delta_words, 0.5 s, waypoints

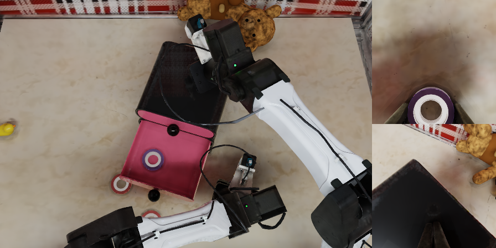R 38 688 423, -34 74 58, 86 0 51, 0. L 133 870 166, 13 87 47, 95 2 -30, 51. Camera 885, 1 93 37, 100 -1 0

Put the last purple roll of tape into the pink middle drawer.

R right 2 down 15 near 3 tipnear 2 tipright 1 L left 72 up 136 near 50 tipnear 1 cw 3 tipleft 1 close 11
